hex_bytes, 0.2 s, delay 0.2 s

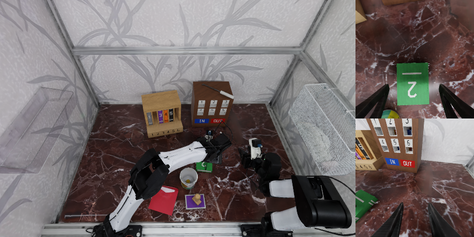R 333 803 471, -25 32 92, 97 1 26, 49. L 141 823 447, 8 89 44, 99 -2 -15, 93. Camera 889, 0 77 64, 100 0 0

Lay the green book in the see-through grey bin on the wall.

8038047FE80080080078080A80C89A7FF8017F4011
